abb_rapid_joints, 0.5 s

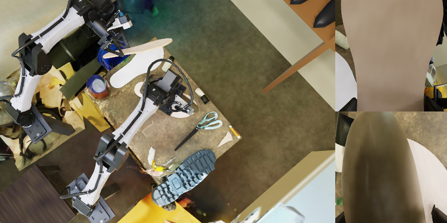R joints 16 146 134 -60 17 87, 560 -126 43, 37 -20 -91, -90 -31 -30, 91. L joints 9 142 134 -80 69 37, 503 147 165, 16 -92 -37, -58 -39 71, 73. Camera 363 -300 1165, 12 14 -98, 77 -63 0
T_ROB_R: MoveAbsJ [15.8,146.4,133.9,-59.7,17.4,86.6], vmax, fine, tool0;
T_ROB_R: g_MoveTo 91.1;
T_ROB_L: MoveAbsJ [8.7,141.8,133.9,-79.6,68.9,37.1], vmax, fine, tool0;
T_ROB_L: g_MoveTo 73.0;

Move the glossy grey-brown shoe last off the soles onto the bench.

T_ROB_R: MoveAbsJ [15.8,146.4,133.9,-59.5,17.2,86.6], vmax, fine, tool0;
T_ROB_R: g_MoveTo 49.9;
T_ROB_L: g_MoveTo 32.0;
